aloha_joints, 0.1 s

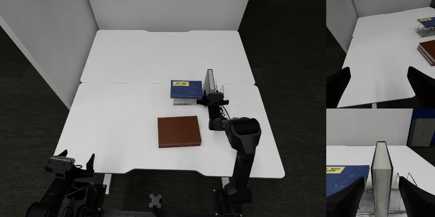R joints 8 119 -51 11 -54 -6, 523 -266 152, 99 -1 -17, -1 -100 0, 61. L joints -2 -4 -28 1 62 6, 107 302 273, 90 -2 -43, -8 -99 -13, 100. Camera -119 -43 964, 55 4 -84, 4 -100 -2
[-0.040, -0.065, -0.488, 0.012, 1.073, 0.111, 1.00, 0.140, 2.082, -0.898, 0.192, -0.940, -0.099, 0.61]

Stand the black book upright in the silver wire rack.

[-0.040, -0.065, -0.488, 0.012, 1.073, 0.111, 1.00, 0.134, 2.130, -0.994, 0.206, -0.873, -0.116, 0.57]
